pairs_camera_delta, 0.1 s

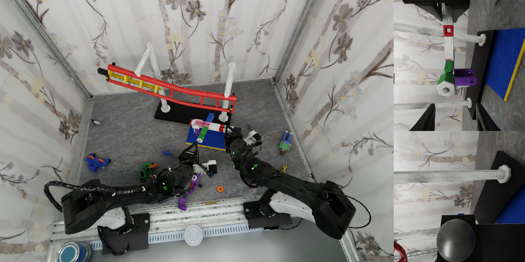R 135 -5 886, -16 -71 69, 9 68 73, 19. L -6 75 849, 35 -68 65, 8 71 70, 47. Camera 961, -2 -51 -86

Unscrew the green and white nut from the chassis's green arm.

R: position x=-1 y=-2 z=+0 rotation rx=-0.2 ry=-0.1 rz=+0.0 grip=-15 | L: position x=+7 y=-6 z=-10 rotation rx=+1.2 ry=+2.0 rz=-1.3 grip=+1
